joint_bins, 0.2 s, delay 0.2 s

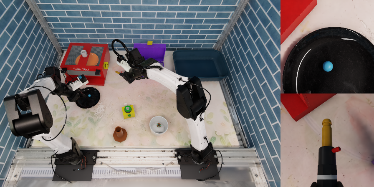R joints 39 124 106 -36 -9 -9, 422 62 121, 35 48 -80, 77 -63 -4, 20. L joints 18 97 60 -42 30 68, 337 321 66, 31 -43 -85, -81 -59 1, 40. Camera -118 -8 833, 51 -1 -86, -1 -100 1

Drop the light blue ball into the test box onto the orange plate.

125 131 121 150 124 101 0 128 128 128 128 128 128 109
